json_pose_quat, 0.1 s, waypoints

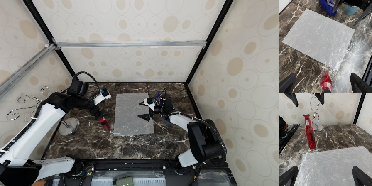R 309 -72 180, 11 98 -19, 99 -11 -1, 94. L 278 139 263, 31 -55 -78, -87 -49 -1, 94. Camera -58 -57 797, 64 -1 -77, -1 -100 1
{"right": {"position": [0.309, -0.072, 0.180], "rotation": [0.429, -0.577, -0.510, -0.472], "gripper": 0.094}, "left": {"position": [0.278, 0.139, 0.263], "rotation": [0.166, 0.813, -0.477, 0.289], "gripper": 0.094}}

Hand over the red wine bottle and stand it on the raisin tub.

{"right": {"position": [0.309, -0.073, 0.179], "rotation": [0.429, -0.574, -0.510, -0.475], "gripper": 0.095}, "left": {"position": [0.251, 0.173, 0.260], "rotation": [0.151, 0.815, -0.466, 0.308], "gripper": 0.095}}
